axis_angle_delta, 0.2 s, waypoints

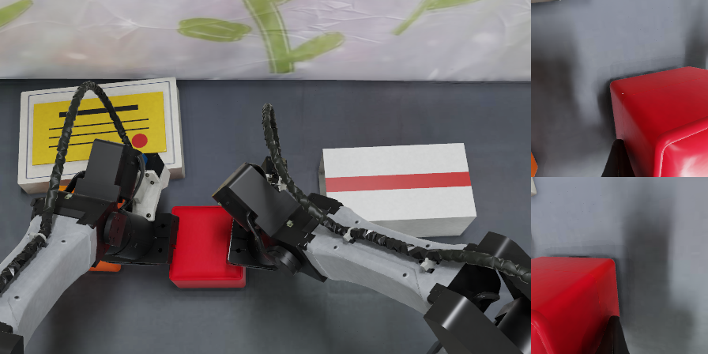R 213 4 44, 22 28 -93, -10 -95 -30, 0. L 219 119 45, 13 -36 -92, -17 -93 33, 0. Camera -61 -6 954, 39 -2 -92, -4 -100 0

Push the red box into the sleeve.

right position: 3.2 0.2 0.5; rotation: 0.35 -0.08 0.93 8.0
left position: 3.1 -2.0 0.4; rotation: -0.50 -0.20 0.84 3.9
